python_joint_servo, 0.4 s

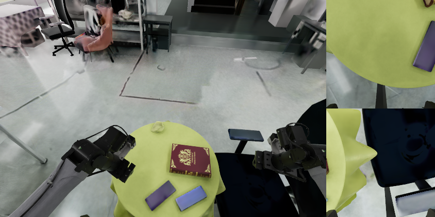R joints 1 74 84 -81 5 12, 260 -356 248, 31 -7 -95, -20 -98 0, 90. L joints -29 69 79 -80 0 -1, 214 237 241, 29 -15 -94, -47 -88 -1, 89. Camera -46 67 850, 71 3 -71, 7 -100 2
right.servo_j([0.017, 1.295, 1.467, -1.413, 0.083, 0.208])
right.gripper.move(0.090)
left.servo_j([-0.499, 1.206, 1.373, -1.388, 0.001, -0.013])
left.gripper.move(0.089)

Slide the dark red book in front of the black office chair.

finish()
